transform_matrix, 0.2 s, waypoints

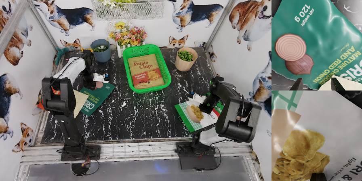R 206 -389 40, -3 0 -100, 75 -66 -2, 6. L 374 265 85, 1 0 -100, -100 -7 -1, 40. Camera -133 23 868, 51 -2 -86, -4 -100 0
right matrix: 0.661 0.749 -0.027 0.206 0.750 -0.662 -0.004 -0.389 -0.020 -0.018 -1.000 0.040; gripper: 0.006
left matrix: 0.074 -0.997 0.010 0.374 -0.997 -0.074 -0.001 0.265 0.002 -0.010 -1.000 0.085; gripper: 0.040

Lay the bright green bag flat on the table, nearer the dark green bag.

right matrix: 0.678 0.735 -0.005 0.211 0.735 -0.678 0.007 -0.388 0.001 -0.008 -1.000 0.046; gripper: 0.002
left matrix: 0.072 -0.997 0.007 0.374 -0.997 -0.072 -0.005 0.265 0.005 -0.007 -1.000 0.085
